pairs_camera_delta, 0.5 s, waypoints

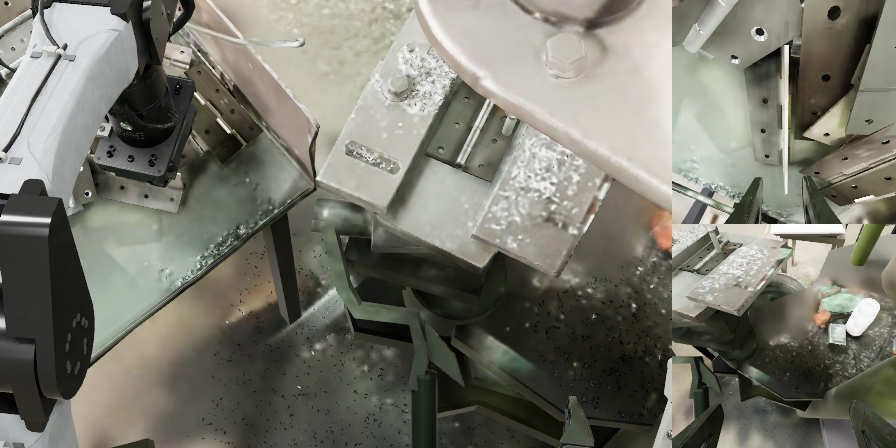R 216 140 593, 10 -55 83, 99 10 -6, 92. L -172 -58 828, -2 40 92, 22 -89 39, 29. Camera 1297, 0 -37 -93

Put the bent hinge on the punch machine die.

R: position x=+0 y=+0 z=+0 rotation rx=+0.0 ry=+0.0 rz=+0.0 | L: position x=+1 y=+6 z=+14 rotation rx=-1.5 ry=+0.2 rz=+1.1 grip=+1
